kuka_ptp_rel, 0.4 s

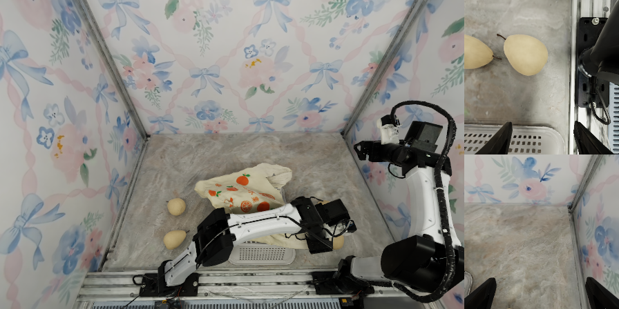R joints -25 79 84 -45 -20 -17, 375 -414 307, 79 1 -61, 2 -100 1, 91. L joints -76 126 118 -57 5 11, 112 -214 131, 1 -43 -90, -100 -3 1, 65. Camera -114 80 865, 64 0 -77, -1 -100 -1

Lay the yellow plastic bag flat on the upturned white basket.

R: GRIP(91.0)
L: PTP_REL {A1 -0.10, A2 -0.32, A3 -0.76, A4 0.56, A5 -0.35, A6 -0.19}
L: GRIP(91.2)
